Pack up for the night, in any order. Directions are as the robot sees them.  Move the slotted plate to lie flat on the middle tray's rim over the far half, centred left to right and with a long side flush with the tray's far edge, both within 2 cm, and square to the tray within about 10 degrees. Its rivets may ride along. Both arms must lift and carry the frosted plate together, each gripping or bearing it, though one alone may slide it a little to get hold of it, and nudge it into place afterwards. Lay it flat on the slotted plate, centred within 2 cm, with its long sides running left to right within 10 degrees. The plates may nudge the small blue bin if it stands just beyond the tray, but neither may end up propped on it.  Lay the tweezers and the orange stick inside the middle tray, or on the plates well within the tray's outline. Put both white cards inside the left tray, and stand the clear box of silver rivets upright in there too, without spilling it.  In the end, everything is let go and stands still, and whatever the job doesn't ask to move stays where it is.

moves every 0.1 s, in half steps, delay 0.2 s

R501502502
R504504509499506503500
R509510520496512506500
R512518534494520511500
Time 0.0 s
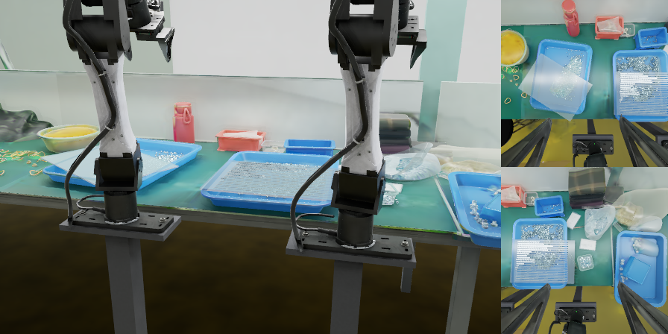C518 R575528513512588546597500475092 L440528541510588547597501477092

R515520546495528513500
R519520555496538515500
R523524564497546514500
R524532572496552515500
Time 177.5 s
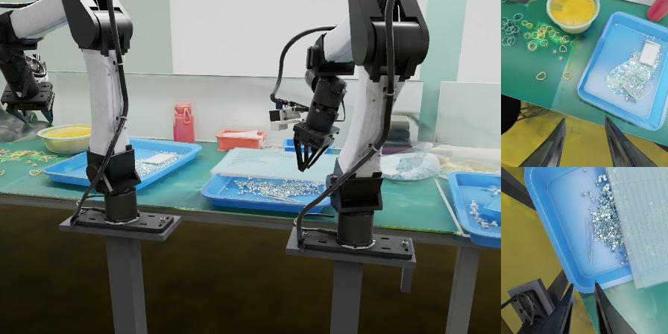C518 R530580500476596516556500583026 L372564535497582558600500506051

R501494502
hold
hold
hold
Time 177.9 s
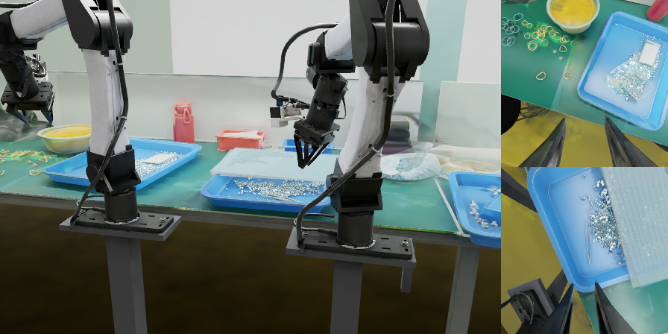C518 R530579500475595517556500583026 L372564535497582558600500506051

hold
hold
hold
hold
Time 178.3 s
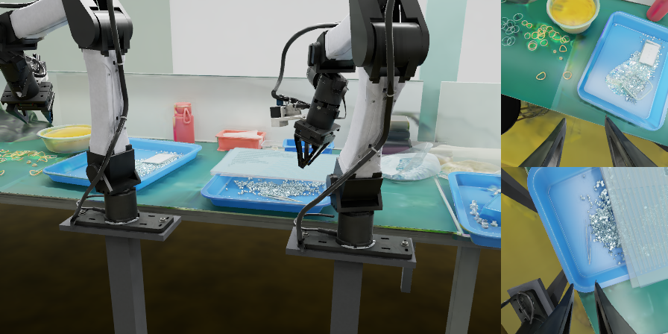C518 R530579500475595517555500583026 L372564535497582558600500506051

hold
hold
hold
hold
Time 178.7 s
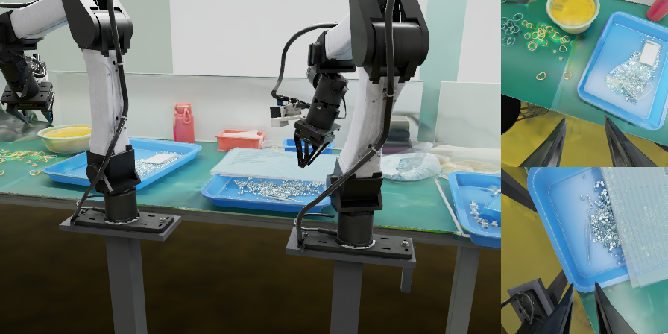C518 R530579500475595517555500583026 L372564535497582558600500506051

hold
hold
hold
hold
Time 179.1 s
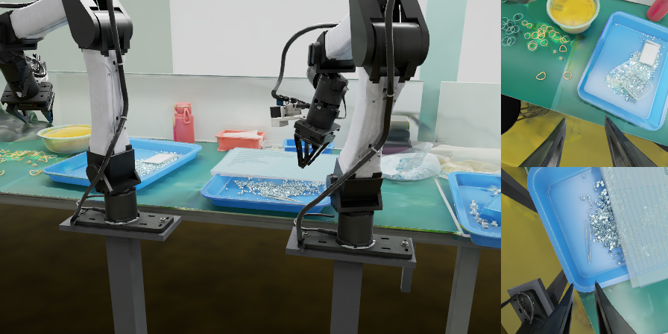C518 R530579500475595517555500583026 L372564535497582558600500506051

done
